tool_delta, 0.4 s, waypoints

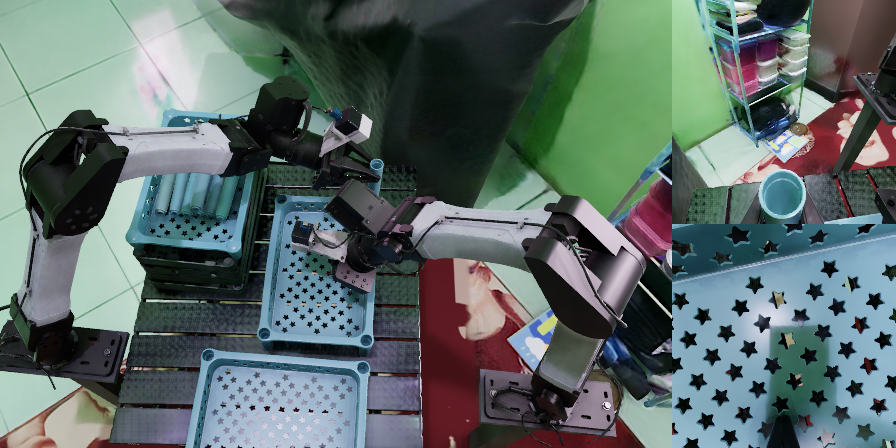R 7 902 398, -41 91 9, 27 2 96, 0. L 65 783 523, 94 30 -17, -18 -1 -98, 20. Camera 950, 0 88 48, 100 -1 0

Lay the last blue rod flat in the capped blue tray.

R473494507501494500500 L571510383511484491480
